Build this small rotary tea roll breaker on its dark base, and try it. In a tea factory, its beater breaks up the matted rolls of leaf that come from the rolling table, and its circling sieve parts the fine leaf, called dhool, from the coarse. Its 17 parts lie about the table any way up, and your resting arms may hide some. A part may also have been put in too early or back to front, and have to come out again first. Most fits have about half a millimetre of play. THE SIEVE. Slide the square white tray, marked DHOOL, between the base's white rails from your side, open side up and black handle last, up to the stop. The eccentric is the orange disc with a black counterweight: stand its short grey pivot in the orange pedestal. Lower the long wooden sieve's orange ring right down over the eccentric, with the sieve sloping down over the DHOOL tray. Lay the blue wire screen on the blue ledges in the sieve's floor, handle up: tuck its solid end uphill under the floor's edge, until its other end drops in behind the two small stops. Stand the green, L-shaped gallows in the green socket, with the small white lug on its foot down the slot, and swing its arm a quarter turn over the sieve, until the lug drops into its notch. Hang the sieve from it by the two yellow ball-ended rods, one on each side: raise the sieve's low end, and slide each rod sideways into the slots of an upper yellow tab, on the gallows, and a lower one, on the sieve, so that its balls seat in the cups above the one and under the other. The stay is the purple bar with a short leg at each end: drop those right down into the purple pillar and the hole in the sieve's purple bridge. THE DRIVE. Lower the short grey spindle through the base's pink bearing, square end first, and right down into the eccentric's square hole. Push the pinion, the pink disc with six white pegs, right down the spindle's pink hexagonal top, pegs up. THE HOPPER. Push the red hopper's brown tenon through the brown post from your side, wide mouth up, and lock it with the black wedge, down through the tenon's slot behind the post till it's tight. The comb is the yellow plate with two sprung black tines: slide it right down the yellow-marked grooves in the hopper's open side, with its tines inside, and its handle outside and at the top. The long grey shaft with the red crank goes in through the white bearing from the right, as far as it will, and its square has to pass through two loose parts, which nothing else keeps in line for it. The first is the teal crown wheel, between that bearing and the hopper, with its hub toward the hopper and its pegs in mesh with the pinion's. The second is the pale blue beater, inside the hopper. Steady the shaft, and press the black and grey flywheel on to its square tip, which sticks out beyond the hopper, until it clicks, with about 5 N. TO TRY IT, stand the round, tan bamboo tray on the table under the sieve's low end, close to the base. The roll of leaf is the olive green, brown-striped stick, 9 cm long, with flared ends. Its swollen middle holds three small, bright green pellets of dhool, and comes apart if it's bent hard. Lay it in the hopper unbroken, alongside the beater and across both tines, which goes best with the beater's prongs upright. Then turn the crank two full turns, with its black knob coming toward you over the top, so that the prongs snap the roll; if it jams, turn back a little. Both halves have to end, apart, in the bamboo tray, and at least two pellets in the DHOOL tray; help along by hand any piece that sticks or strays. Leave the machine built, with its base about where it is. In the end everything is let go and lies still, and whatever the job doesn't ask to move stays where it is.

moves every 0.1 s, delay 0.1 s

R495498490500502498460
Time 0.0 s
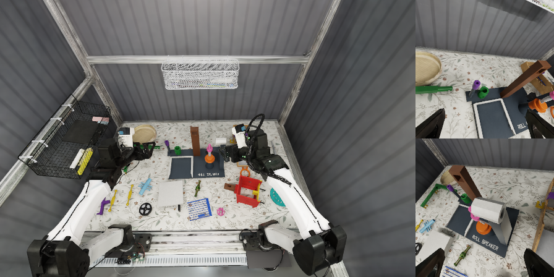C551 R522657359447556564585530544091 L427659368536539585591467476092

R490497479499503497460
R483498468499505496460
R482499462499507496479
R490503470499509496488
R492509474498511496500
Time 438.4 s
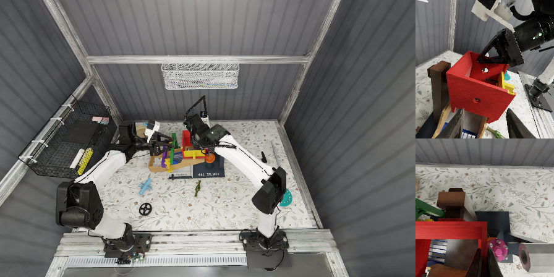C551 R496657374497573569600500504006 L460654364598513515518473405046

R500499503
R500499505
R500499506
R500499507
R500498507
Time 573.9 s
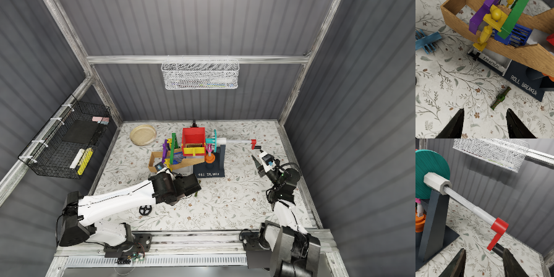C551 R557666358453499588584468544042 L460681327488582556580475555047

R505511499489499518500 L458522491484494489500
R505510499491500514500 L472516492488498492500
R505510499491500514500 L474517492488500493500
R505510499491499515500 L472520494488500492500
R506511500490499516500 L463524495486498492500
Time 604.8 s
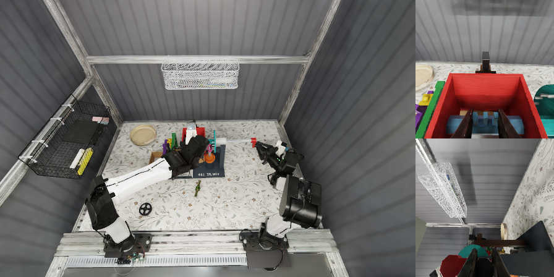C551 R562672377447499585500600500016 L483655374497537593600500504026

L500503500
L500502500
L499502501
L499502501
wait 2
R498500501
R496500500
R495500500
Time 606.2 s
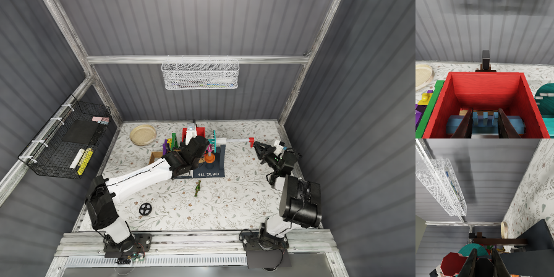C551 R559672378445499584500600501016 L483656374497537593600500504026

R498501498
R500502498
R501503498
R501502498
R501502497
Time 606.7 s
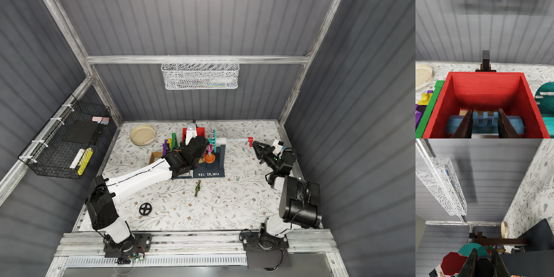C551 R558672378445499584500600501016 L483656374497537593600500504026

R501502497
R501502498
R501502499
R501502500
hold
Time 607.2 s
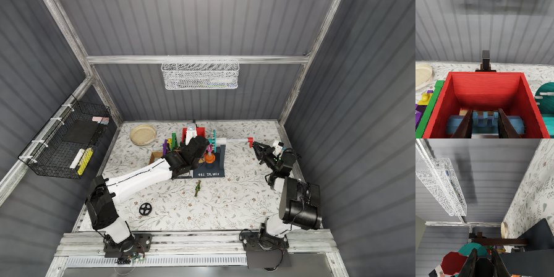C551 R558672377446499584500600500016 L483656374497537593600500504026

hold
R498500500
R495500500
R493500499
R492499499
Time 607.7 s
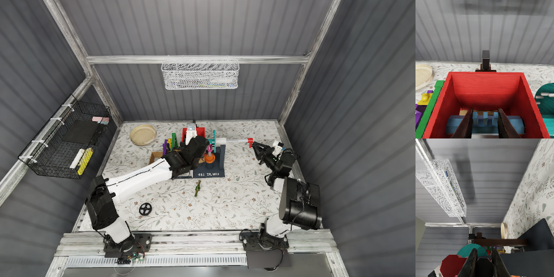C551 R557672377447500585500600500016 L483656374497537593600500504026

R492499499
R492499499
R492499499
R490500498
R488500498
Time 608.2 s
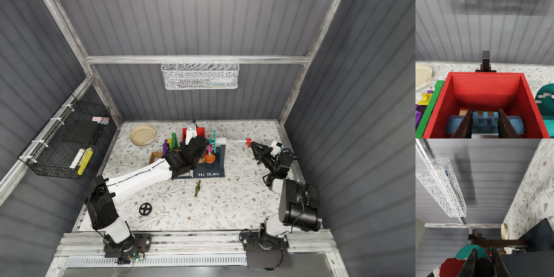C551 R556672377448500586500600500016 L483656374497537593600500504026

R486500498501497500490
R484500498501497499490
R482499497502496499490
R483499497502496498490
R484499496502495498490
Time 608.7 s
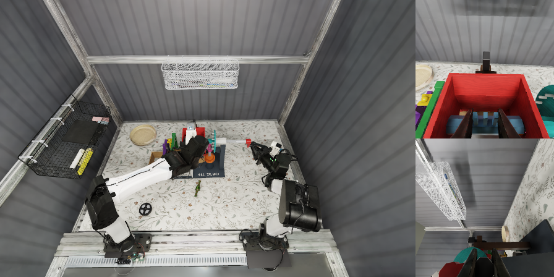C551 R555673378451500587498600499016 L483656374497536593600499504026

R484499496502494498490
R484499496502493498490
R484499496502493498490
R483499496502493498490
R484499496502493498490
R484499496502493498490
R484499496502493498490
R484499496502493498490
R484499496502493498490
R484499495502493498490
R484499495502493498490
R486499495502493498490
R487499494502493498490
R489498493502493498490
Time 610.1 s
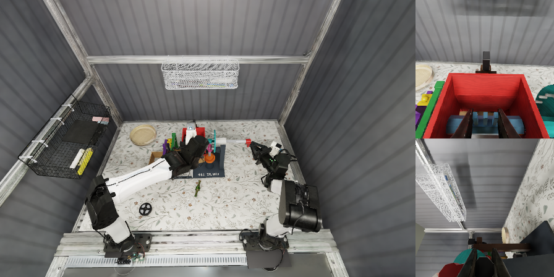C551 R555673378453500588499600499016 L483656374497536593600499504026

R490498492502493498490
R493498493502494499490
R499498496501496499490
R500497499501497500490 L500498501
R499496501501497500490 L500498501
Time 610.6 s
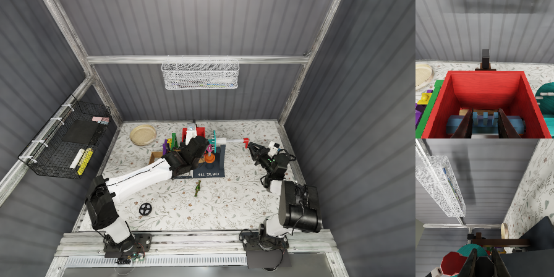C551 R553673377449500586500600500016 L483657374497538593600500503026

R500496501501497500490 L500498501
R500496501501497500490
R500498502501497500490
R499499504501497500490
R499499504501497500490
R500498504501497500490
R500499502
R500500500
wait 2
R500500500
R500499500
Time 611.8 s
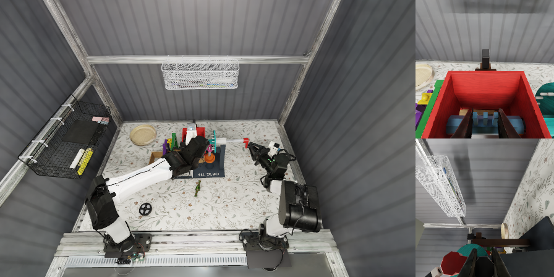C551 R553672377449500586500600500016 L483657374497538593600500503026

hold
hold
hold
hold
hold
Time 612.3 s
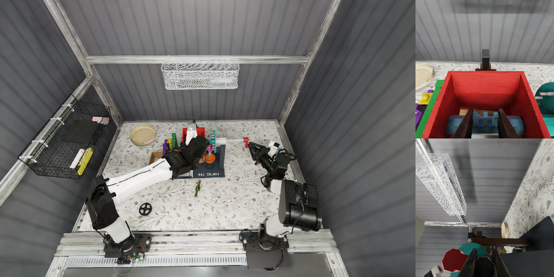C551 R553672377448499585500600501016 L483656374496537593600501504026

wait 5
R497500500
R496500500
R496500500
R495500500
R495500500
R495500500
R495500500
R495500500
R495500500
R496500499
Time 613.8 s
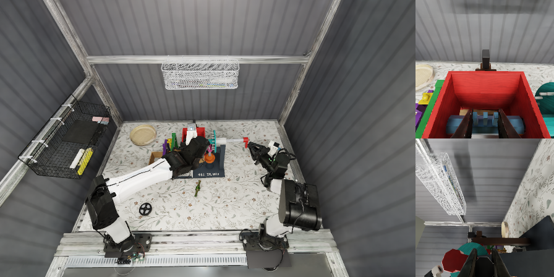C551 R552672377447499585500600501016 L483656374496537593600501504026

R497499499
hold
hold
hold
R497499499
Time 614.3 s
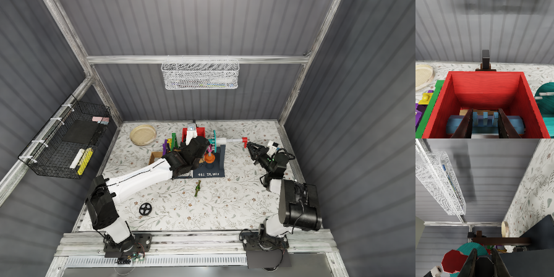C551 R551672377447499585499600500016 L483656374496537593600501504026

R494499499
R492500499
R491500499
R489499498
R491499497
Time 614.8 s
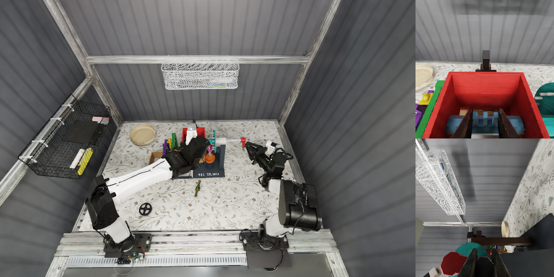C551 R549672377447500585499600500016 L483656374496537593600500504026

R494499497
R494500497
R493499497
R494499497
R497499497
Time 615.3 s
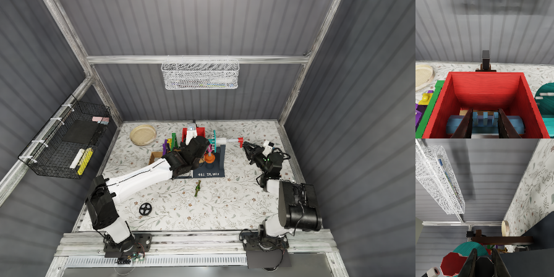C551 R546672377447500585499600500016 L483656374496537593600500504026

R499499497
R499499497
R500499497
R500499498
hold
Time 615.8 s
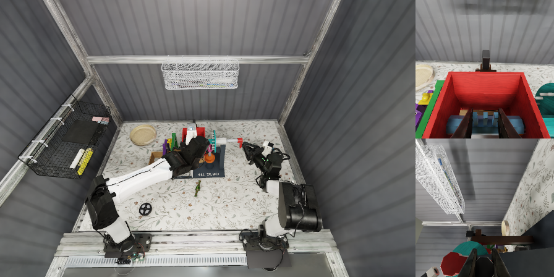C551 R545673377447500585499600499016 L483656374496537593600500504026

hold
hold
L500500500500500499514
L499500500500500499510
L499500499500500500508
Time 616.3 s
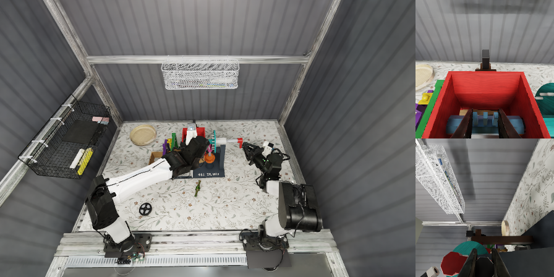C551 R545672377447500585500600500016 L483656374497537593600500503031

R502500501 L497501499
R502500501 L496501499
R502500501 L495501499
R502500501 L495501499
R502500501 L496501499
R502500501 L496501498
R502500501 L496502499
R502500501 L496501499
R502500501 L496501499
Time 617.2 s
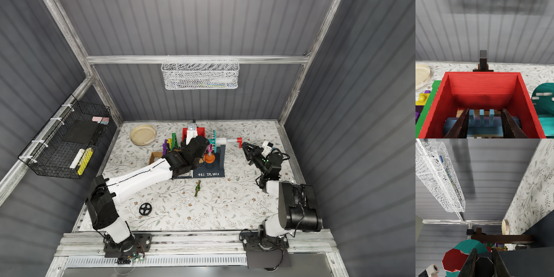C551 R545672376446499584500600501016 L483656374498537593600499503035

R502500501 L497500499
R502500501 L498500499
hold
hold
hold
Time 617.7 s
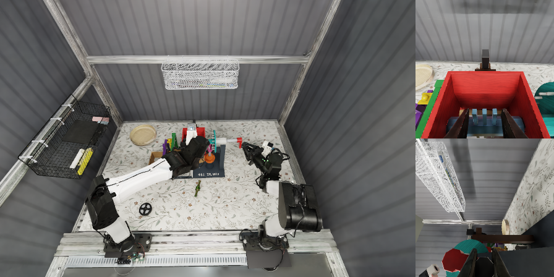C551 R545672376446499584500600501016 L483656374497537593600500503035

R498500501
R494500501
R492500501
R489500501
R491500501
R491501501
R491501501
R491501501
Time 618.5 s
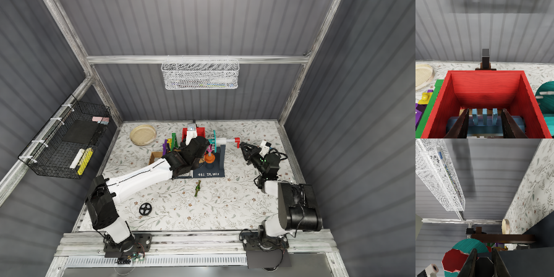C551 R542672377446499584500600501016 L483657374496537593600501503035

R493501501
R495501500
R496501500
R497501500
R497501500
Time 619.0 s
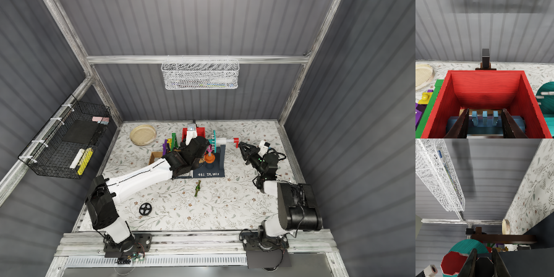C551 R541672377447499584500600501016 L483657374496537593600501503035

R498501500
hold
hold
hold
R498501500
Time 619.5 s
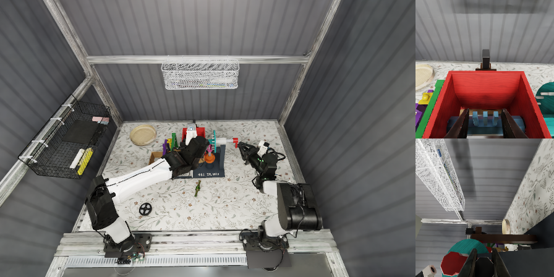C551 R540672377446499584500600501016 L483656373497537593600500503035

R496501500
R494501500
R495501500
R495501500
R495501500
R495501500
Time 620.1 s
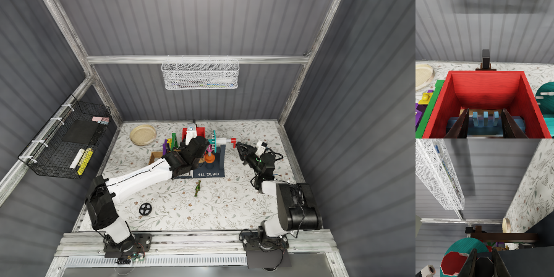C551 R537672377447499584500600501016 L483656373497537593600500503035

R493500500
R495500499
R497500499
hold
hold
